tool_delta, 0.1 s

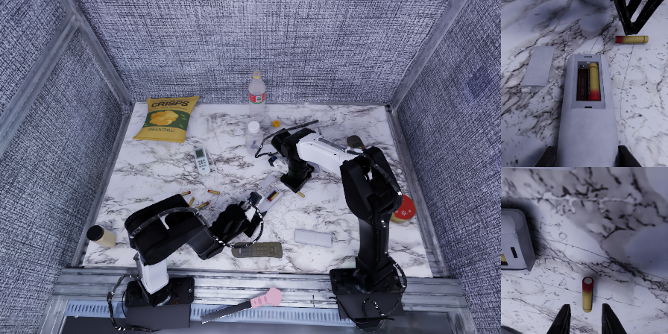R 142 842 417, 11 99 -7, 68 -2 73, 24. L 4 870 342, 60 51 62, 72 0 -70, 44. Camera 882, -2 86 51, 100 3 0

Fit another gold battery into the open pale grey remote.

R500502511501497499501 L502500500500501500476
